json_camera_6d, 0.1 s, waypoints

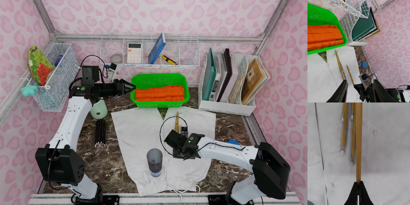R 143 251 846, 3 32 95, 100 6 -6, 5. L -97 -63 745, 86 -9 50, 48 -18 -86, 42. Camera 876, -1 -64 -77
{"right": {"position": [0.143, 0.251, 0.846], "rotation": [0.076, -0.947, 0.312, 0.997, 0.062, -0.055], "gripper": 0.005}, "left": {"position": [-0.097, -0.063, 0.745], "rotation": [-0.167, -0.979, 0.114, 0.482, -0.182, -0.857], "gripper": 0.042}}

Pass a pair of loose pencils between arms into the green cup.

{"right": {"position": [0.141, 0.234, 0.835], "rotation": [0.078, -0.949, 0.304, 0.996, 0.063, -0.060], "gripper": 0.001}, "left": {"position": [-0.097, -0.062, 0.746], "rotation": [-0.169, -0.980, 0.106, 0.494, -0.177, -0.851], "gripper": 0.042}}
